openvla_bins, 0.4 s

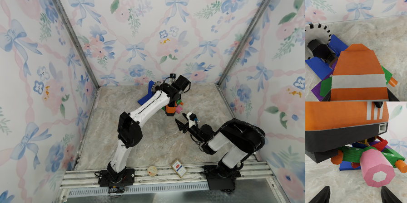R 182 106 828, -62 -61 49, 78 -48 40, 66. L 115 -54 811, 4 -13 99, 100 3 -4, 58. Camera 859, 1 -62 -78

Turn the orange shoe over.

128 128 128 128 128 128 180 130 129 127 128 128 128 47
